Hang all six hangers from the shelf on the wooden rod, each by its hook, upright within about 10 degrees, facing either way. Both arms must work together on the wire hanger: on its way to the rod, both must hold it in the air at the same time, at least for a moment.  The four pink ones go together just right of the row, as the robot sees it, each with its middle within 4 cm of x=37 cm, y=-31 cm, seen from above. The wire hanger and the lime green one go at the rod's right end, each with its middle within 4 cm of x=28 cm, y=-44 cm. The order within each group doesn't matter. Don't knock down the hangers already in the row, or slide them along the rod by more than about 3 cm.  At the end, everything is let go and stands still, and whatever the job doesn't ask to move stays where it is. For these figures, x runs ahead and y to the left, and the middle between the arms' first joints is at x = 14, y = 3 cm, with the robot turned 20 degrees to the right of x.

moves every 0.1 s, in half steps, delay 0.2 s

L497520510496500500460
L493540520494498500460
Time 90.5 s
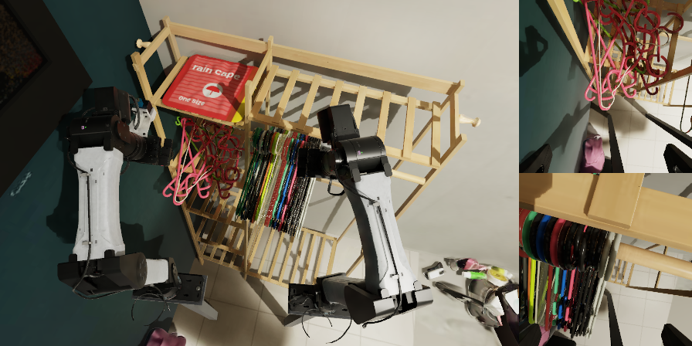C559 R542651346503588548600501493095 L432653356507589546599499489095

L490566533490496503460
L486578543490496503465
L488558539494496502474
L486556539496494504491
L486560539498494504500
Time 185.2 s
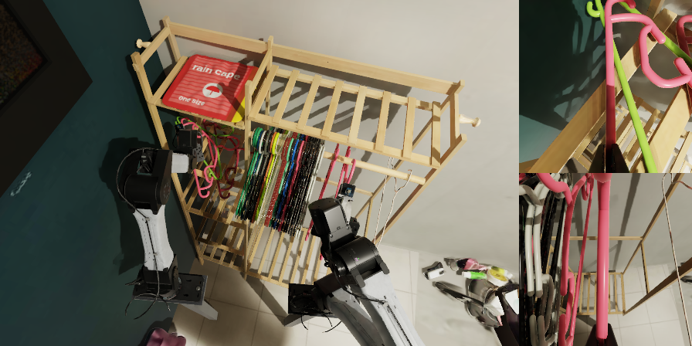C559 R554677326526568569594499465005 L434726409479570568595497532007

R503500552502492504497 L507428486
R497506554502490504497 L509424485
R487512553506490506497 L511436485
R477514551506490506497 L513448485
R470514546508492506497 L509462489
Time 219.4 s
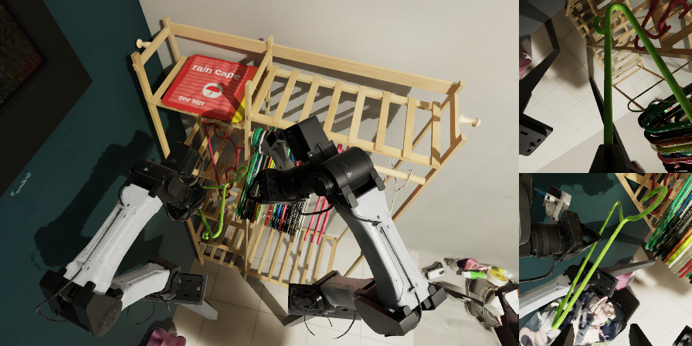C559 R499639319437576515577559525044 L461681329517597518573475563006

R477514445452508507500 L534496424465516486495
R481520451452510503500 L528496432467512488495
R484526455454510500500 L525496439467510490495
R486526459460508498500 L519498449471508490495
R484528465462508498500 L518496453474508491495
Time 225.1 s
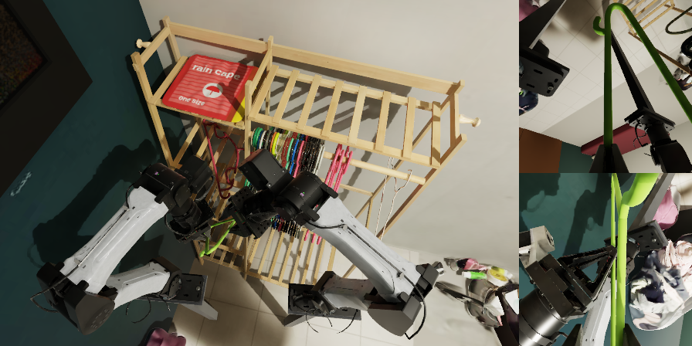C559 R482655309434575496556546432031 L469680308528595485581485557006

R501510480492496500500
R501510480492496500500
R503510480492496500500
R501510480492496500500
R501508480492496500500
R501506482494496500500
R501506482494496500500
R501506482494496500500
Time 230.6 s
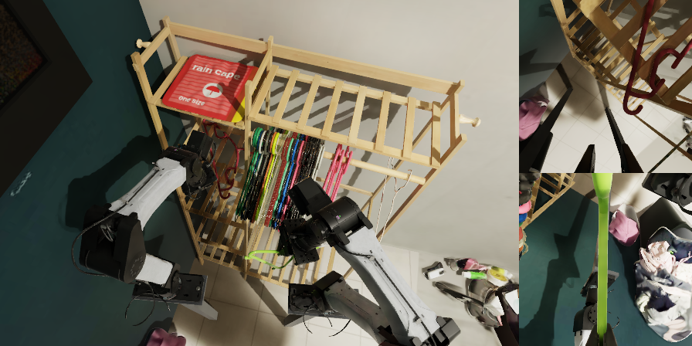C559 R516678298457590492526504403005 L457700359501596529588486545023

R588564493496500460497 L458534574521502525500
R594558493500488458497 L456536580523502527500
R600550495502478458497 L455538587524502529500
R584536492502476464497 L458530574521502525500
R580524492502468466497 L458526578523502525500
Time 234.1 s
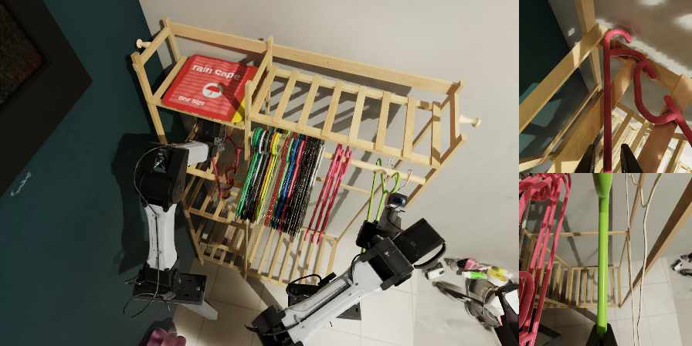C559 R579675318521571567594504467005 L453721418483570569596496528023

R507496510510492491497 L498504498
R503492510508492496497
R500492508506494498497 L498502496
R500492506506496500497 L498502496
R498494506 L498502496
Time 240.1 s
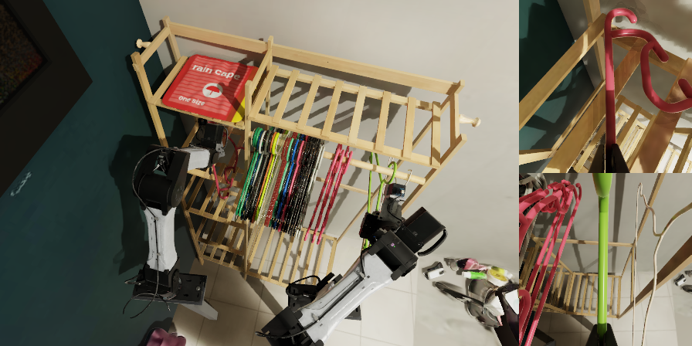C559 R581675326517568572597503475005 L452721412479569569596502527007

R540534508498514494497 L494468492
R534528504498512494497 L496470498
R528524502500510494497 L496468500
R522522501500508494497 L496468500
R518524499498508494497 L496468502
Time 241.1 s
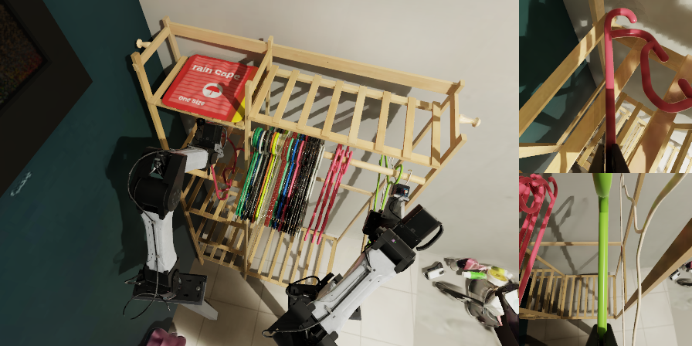C559 R587683329523569569594502467005 L452719410479570568596502527008

R510510499 L498470502
R508510500 L500480502
R508510500 L500496500
R508510500
R508510498
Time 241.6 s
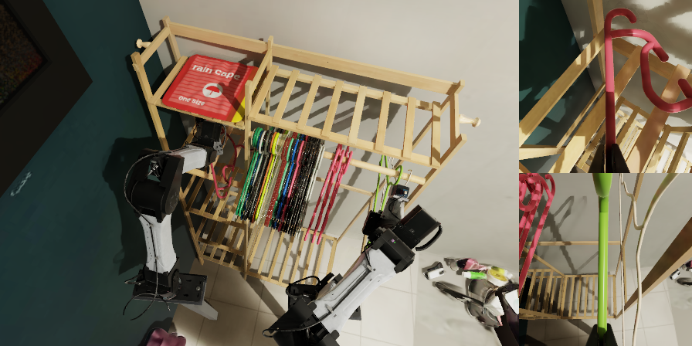C559 R588684329523569569594502467005 L452715410479568570596501527008

R506510498
R506510498
R506510498
R506512498
R506512498
R506510498
R506506500
R506508500
R506506500
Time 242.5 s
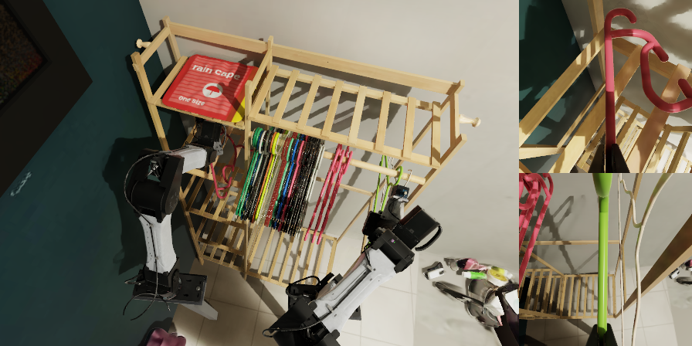C559 R588685329523569568594502466005 L452715410480569570596501527008

R506506500
R504506500
R504506500
R504506498
R506506498
R506506498
R504508500
R504506500
R504506500
R504506500
R504506500498500496514
R504506500498500496512
R506506498500502496509
R504506498
R504508498
R502510498
R499502486 L489510481494496494494
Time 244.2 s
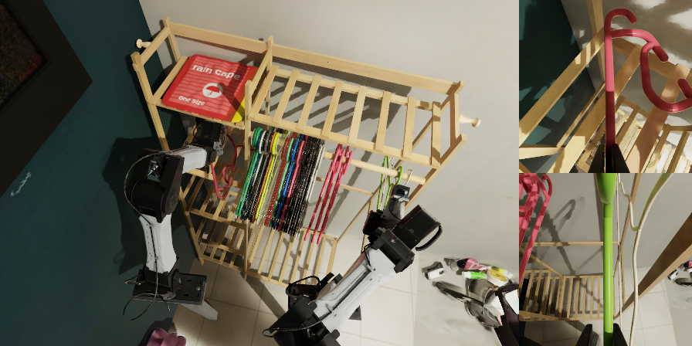C559 R589684329524568569594501466016 L452715410480569570596501527007

R495492474 L476518459487492491494
R488480461 L464512434483484481494
R478466455 L458488422485478473494
R476466465498492500500 L469466442493480474494
R456464492498480506500 L483454443494480468494
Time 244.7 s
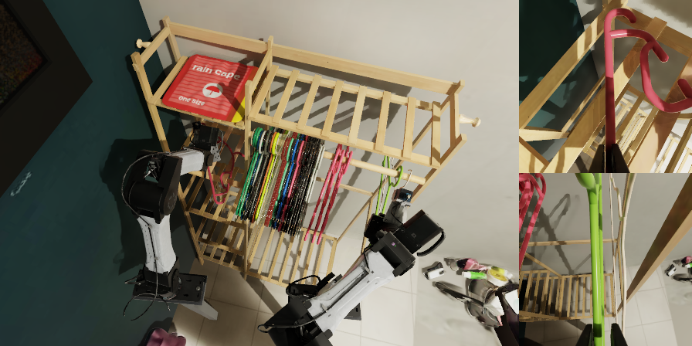C559 R589683325527569568593501462016 L449720403480575563595500530007

R435462518501470514500 L491456436490480464494
R439470523501472514500 L495470440488482469494
R433470530501470518500 L497466440486482469494
R430470532499472520500 L503466440484482467494
R428466534499472522500 L503464436484482467494
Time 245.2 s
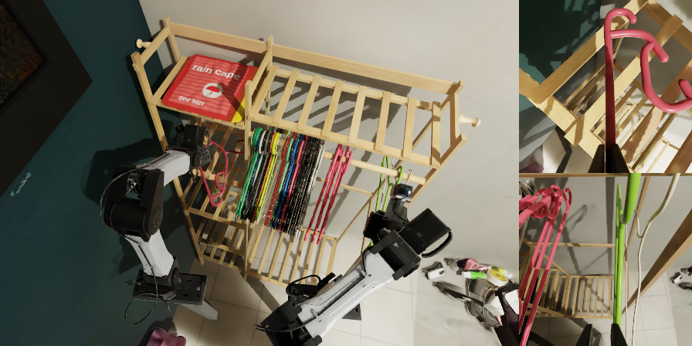C559 R583674325518567572596504472016 L445712392487581557590486541007

R424462532499472522500 L502454432484480467494
R421462526499472524500 L504446430484480467494
R423464524497474524500 L506448432484480469494
R419464518495474524529 L502446428482480471494
R415464517493474524529 L502442426483478473494
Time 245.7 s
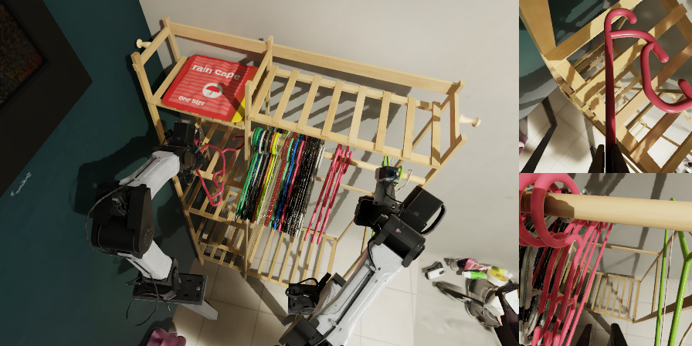C559 R570666333496568574599514492016 L445704381497587549582474551007

R417466512493474524515 L500442430483480475494
R416466506491474525500 L500444424483480479494
R414466503489474525500 L498450418481482483494
R416468499489474523500 L498456418481484487494
R413466493487474523500 L501458414481488489494
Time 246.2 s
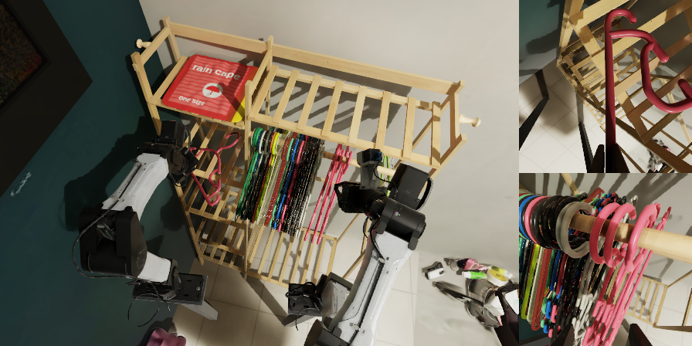C559 R555658337474567569596526510044 L445695368505591540572469562007

R413468489485474523500 L505458414479492489494
R415468485487476521500 L507462413479494491494
R415468479485476521500 L511464413479500491494
R413470475481476521500 L517468409478504493494
R417470474481476519500 L521470411480506493494
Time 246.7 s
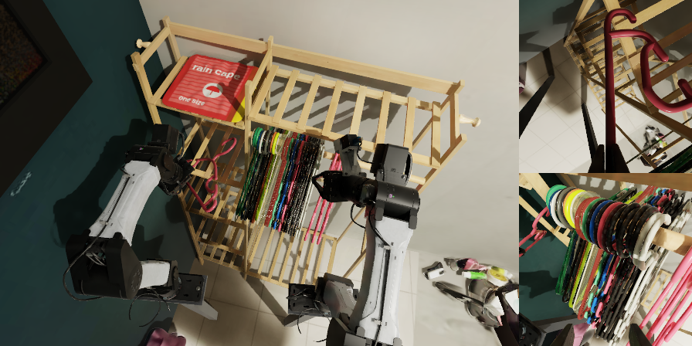C559 R538652338454567558588539526044 L445688354508595531568472568007

R416472468479476519500 L525472409478510493494
R418474464475476517500 L527474404476514493494
R422476462475478517500 L525476409476514493494
R422476458473478515500 L523478411476516495494
R421480452471480516500 L521482413476516495494
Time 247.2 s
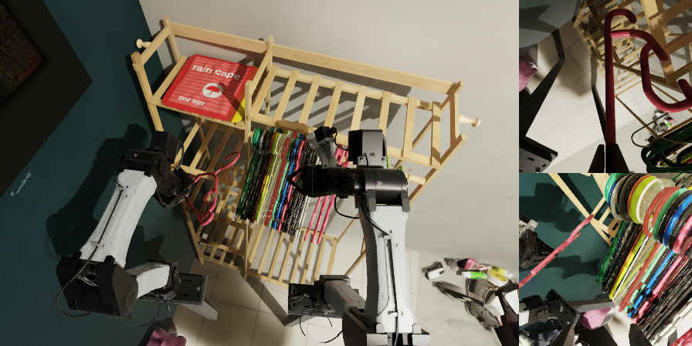C559 R522645335438566542578551536044 L449684339512598519571478567007

R425478450471480514500 L518484417478516495494
R425482448467484512500 L512484427480514497494
R427484446462486510500 L509486435482512497494
R433488450464490508500 L507488446484510499494
R437496451458496506500 L506488460488508499494
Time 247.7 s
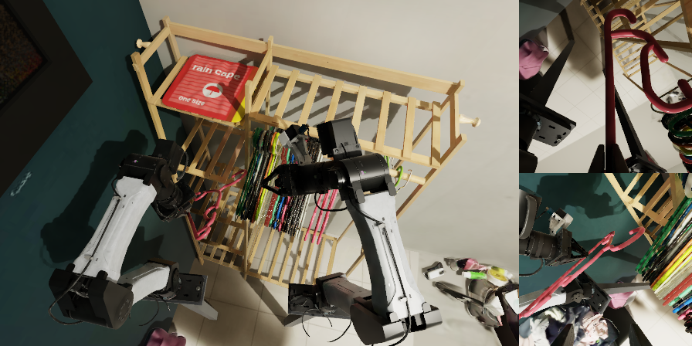C559 R506641327427565522568563538044 L452682327515599506577484562007

R442500455456502506500 L504490472492506498494
R450502463462504504500 L503490480494502498494
R457506474464510502500 L501490484
R461508484468514502500 L501490486
R465510490470516502500 L501490486
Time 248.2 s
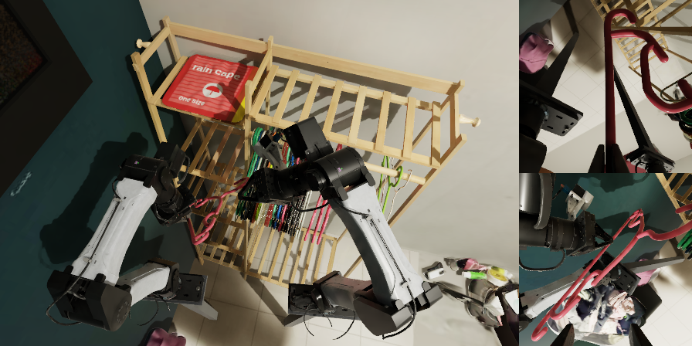C559 R493640319425566503564573525044 L453682323516599501579487561007

R476512495478512499500 L501490486
R480520501480514497500 L501490486
R482522503482514497500 L501490488
R482526503482514495500 L501490488
R486522505484514495500 L501490490
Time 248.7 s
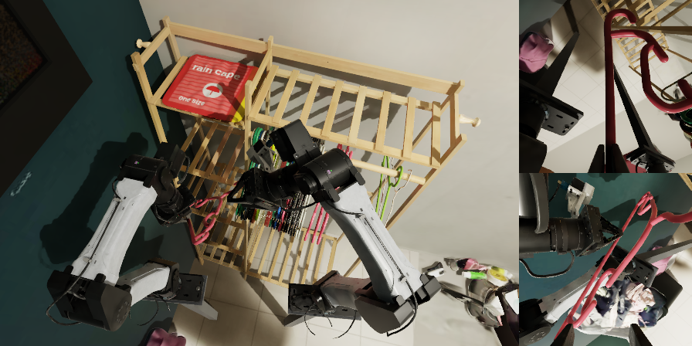C559 R488641316424564498564576508044 L453682322516599500579487561007

R486522505486514495500 L501490490
R486524505486514495500 L502492492
R488524505490510495500 L502492492
R492518504494508496500 L502492492
R496514506 L502492492
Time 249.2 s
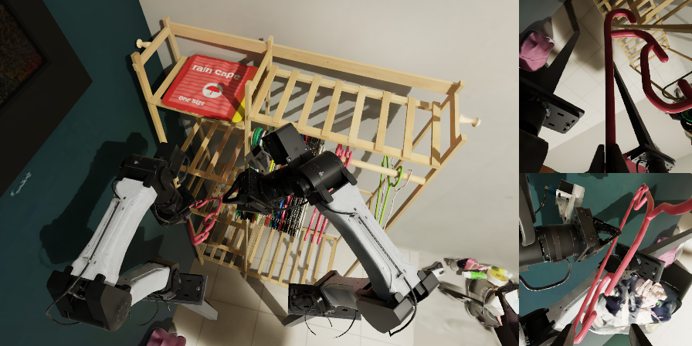C559 R485643316424565497565576495044 L453682322516599500579488561007

R498512504 L502492492
R498512502 L502492492
R500512502 L502494494
R500512502 L500496496
R500512500
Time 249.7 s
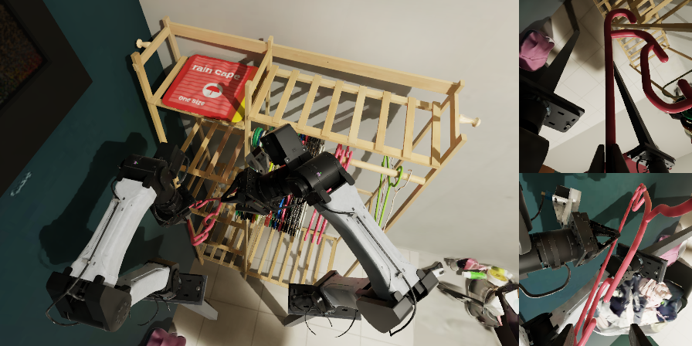C559 R485644317424565498565576491044 L453681321516599500579487560007

R500512500
R500512500
R500512500
R500512500
R500510500
R500506500
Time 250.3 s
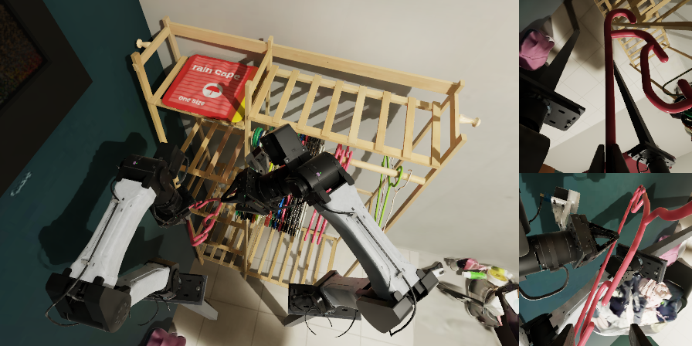C559 R485644317424565498565575491044 L453681321516599499579487560007

hold
hold
hold
hold
R496504498494504500500
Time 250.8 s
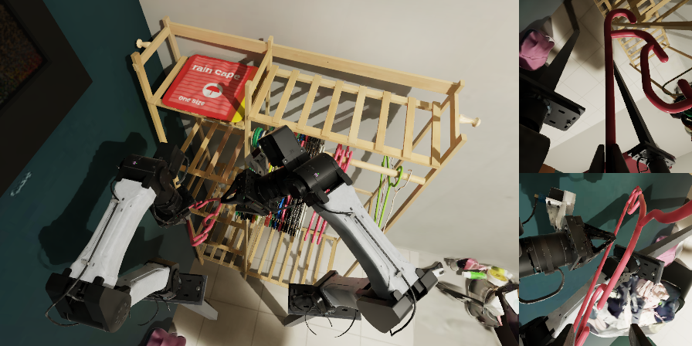C559 R484645317425566498566575491044 L453681321516599499579487560007

R490510499488510501500
R482516499478518501500
R478518499474524501500
R474518501470530502500
R472516502468532504500
R472514503468532504500
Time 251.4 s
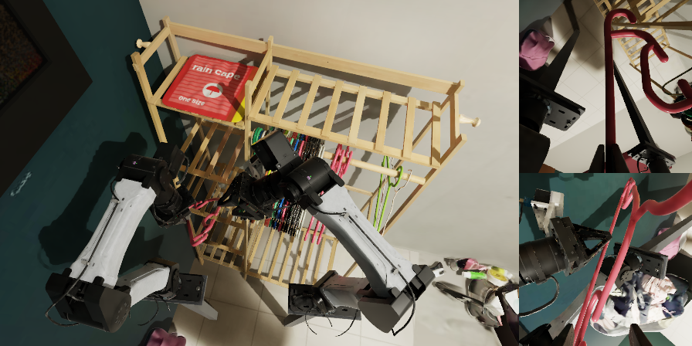C559 R482650316426567496566572479044 L453681321516599499579487560007

R476510503470530504500
R478506505474528503500
R482504505478524503500
R484504503480522503500
R486502503484518503500
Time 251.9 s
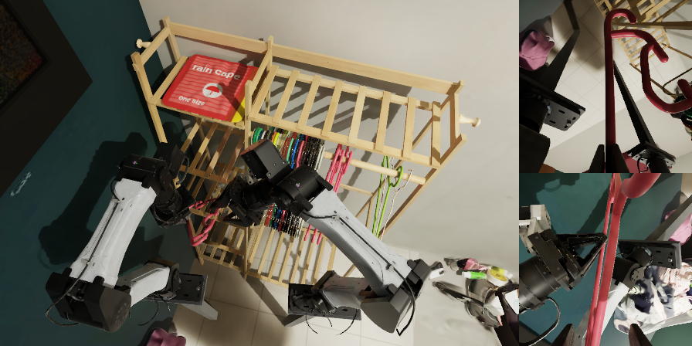C559 R477654316425566496561566456044 L453681321516599499579487560007

R486502503484518503486
R488500503486516503486
R492500502490512503492
R496498502494508502500
R498496502496506502500
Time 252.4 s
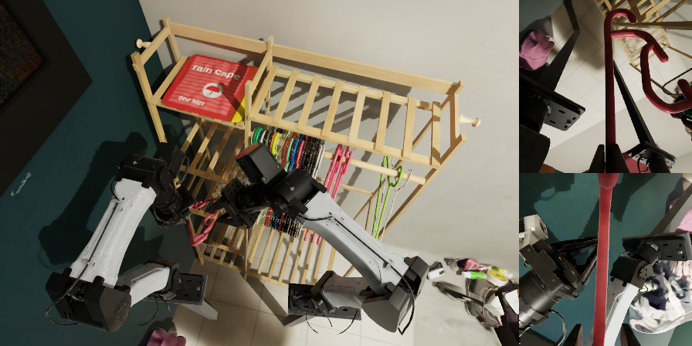C559 R474656315425566497556561443031 L453681321516599499579487560007

R500494502
R500494500
R502496500
R502496500
R502496500
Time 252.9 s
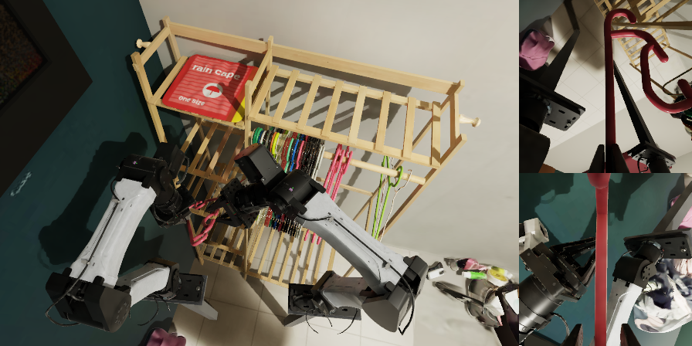C559 R474656316424565497554560441031 L453681321516599499579487560007

R502496500
R502496500
R502496500
hold
hold
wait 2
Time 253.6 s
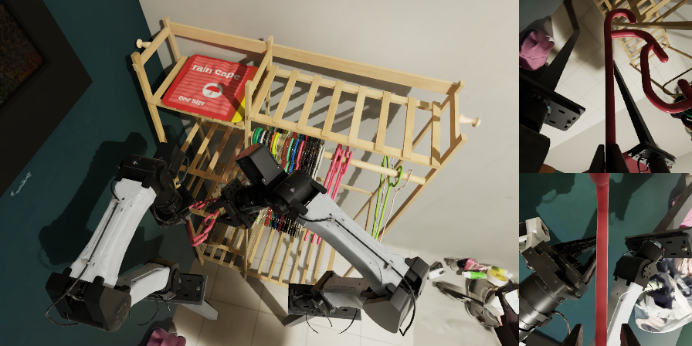C559 R474655316424565498553560440031 L453681321516599499579487560007

R500500502500500500470
R500500502500500500470
R500500502500500500490
hold
hold
hold
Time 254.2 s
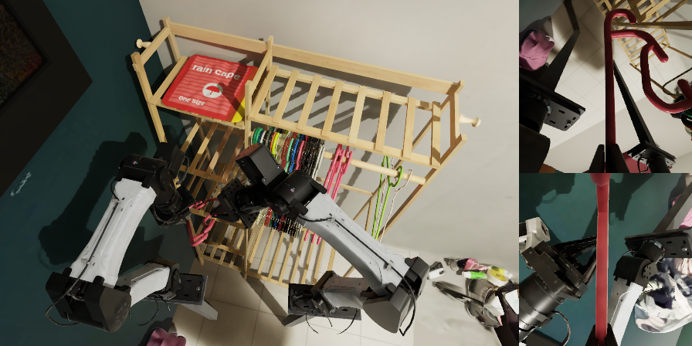C559 R474655316424565498553560440005 L453681321516599499579487560007

L500500500500500500520
L500500500500500500520
L500500500500500500515
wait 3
L493492510504498502500
L485484519510498505500
L479478525514496507500
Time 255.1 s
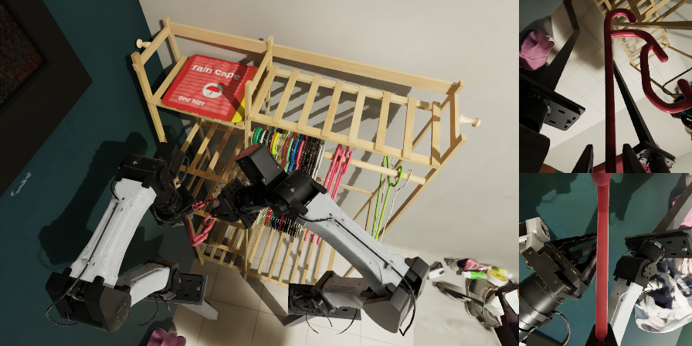C559 R474655316424565498553560440005 L453681321516599499579487560026

L473476527515496509500
R517502483492504496497 L471480526513496509500
R534504468482508495497 L471484524511496511500
R555508449471514490497 L479492513507498510500
R571510436463516488497 L484498507502500508500
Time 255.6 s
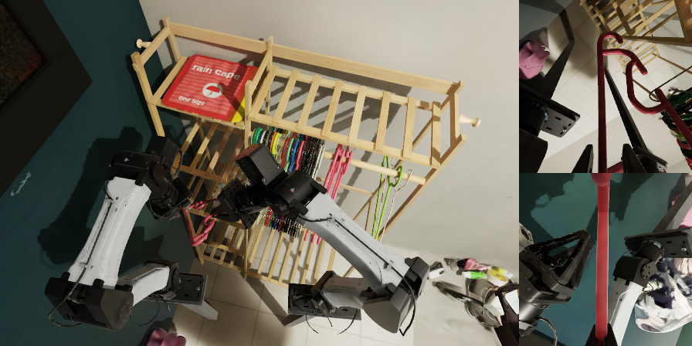C559 R474656315424565497553559440005 L451676326515598508577483561026

R561512445465514490497 L488502503502500506500
R563520445461518486497 L488502503500500506500
R567528438457520484497 L490502503
R559526445461518484497 L490502503
R565528444461520482497 L490502503
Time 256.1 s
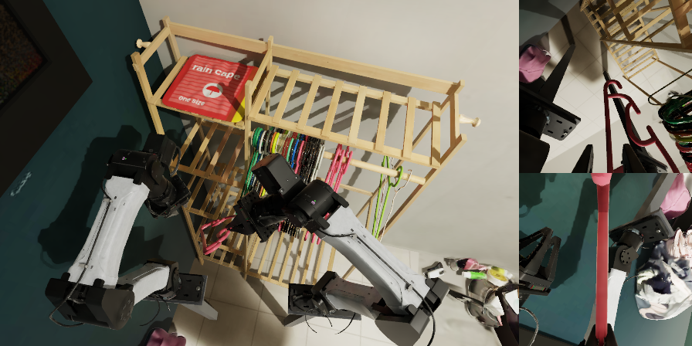C559 R485656306427568494550547427005 L450675326514599509577483561026

R567534444461522480497 L490502503
R559536451465520482497 L490500503
R566542452465522478497 L492500502
R568548456467526474497 L494500502
R560546465471522476497 L494502502
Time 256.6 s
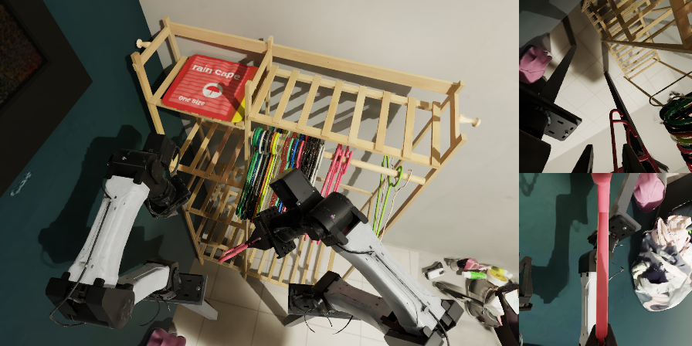C559 R496660298432573490544528415005 L449675327513599509577484561026

R565554470474524471497 L494502502
R569562478480526467497 L494502502
R565560482482524467497 L494502502
R569564486488522463497 L494502500
R574566494492522460497 L496502500
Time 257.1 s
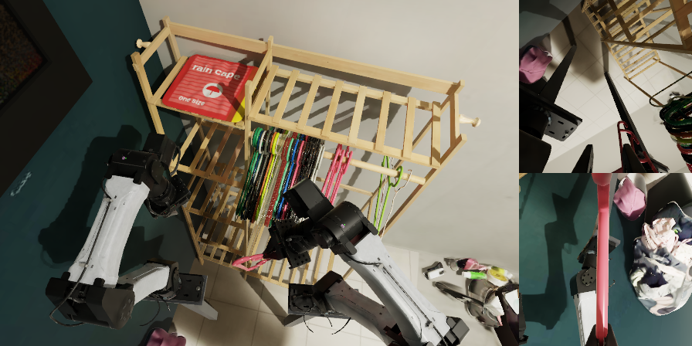C559 R507668294441580489534513407005 L449675327513599509578484561026

R570564496494518462497
R576566500496514458497
R580566502500506454497
R574560500502502458497
R580558498502492454497
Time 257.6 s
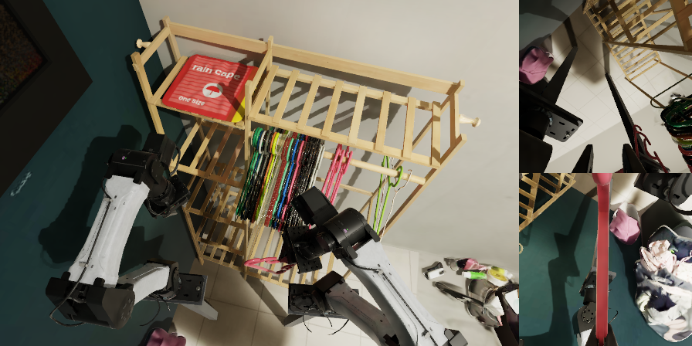C559 R518679295456590494525506403005 L449675327512599510578485561026

R586558495501486452497
R572546492500486460497
R572538494500480458497
R574532500502472458497
R583526510502466454497
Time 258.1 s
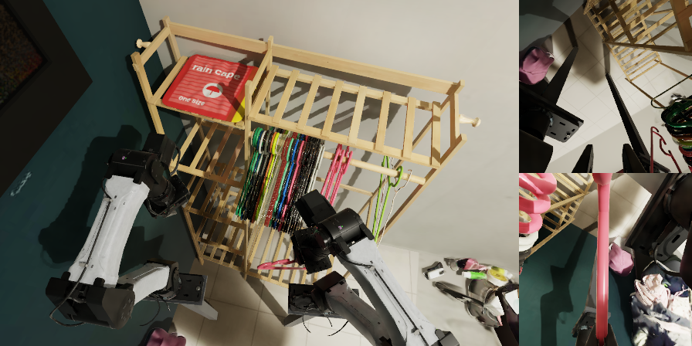C559 R528688297476597498530505405005 L448675327511599510578485561026

R585522513504460454497
R585508517503456452497
R587500519505454452497
R587482523509456451497
R588466529516458453497
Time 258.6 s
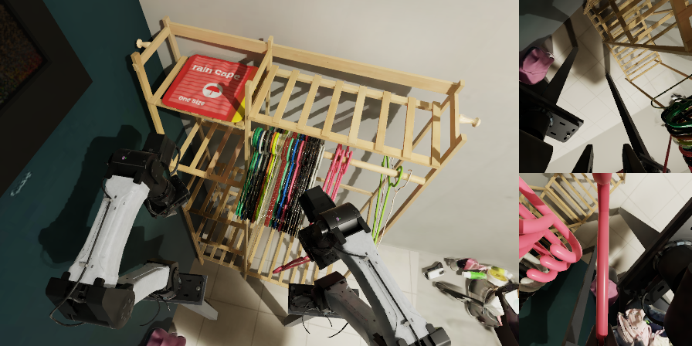C559 R539691302498600502548503412005 L448675327511599510578485561026

R580448534524460457497
R574440534528462458497
R562440535532464462497
R552438537534464464497
R546444540538468466497
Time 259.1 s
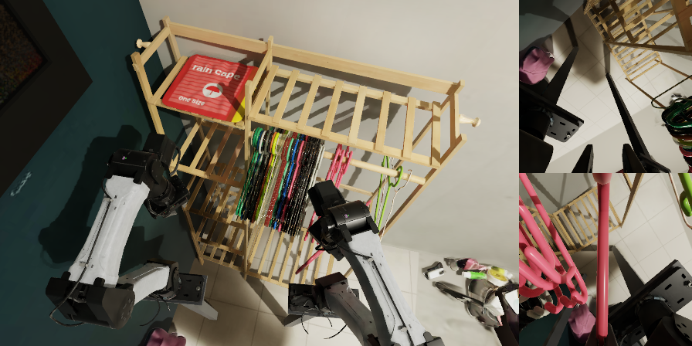C559 R551685309517597517567501426005 L448675327511599509578485561026

R542446544540470468497
R534460534531480474497
R532470536529484472497
R530478536529486472497
R528482531527488475497
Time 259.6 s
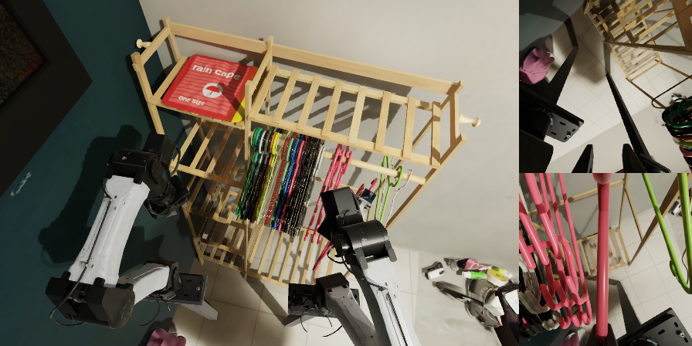C559 R556676315523587543580507441005 L448676327511599509578485561026

R530488528525492475497
R527494527523492475497
R527500525523494475497
R523496521519496479497
R523494519517498481497
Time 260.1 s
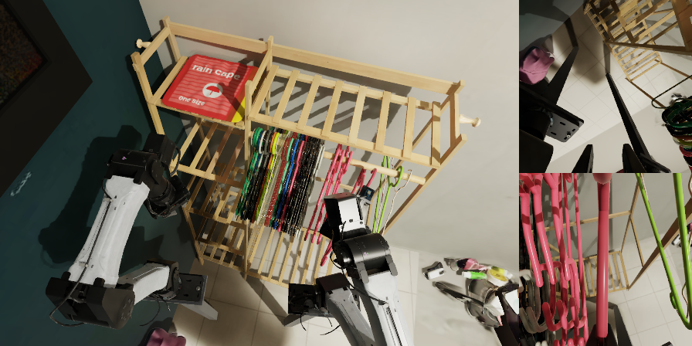C559 R559676320528578557586506450005 L448675327511599509578485561026

R523498517515500481497
R523504513515500481497
R519500511511500485497
R515492509509502487497
R513488509508504492497
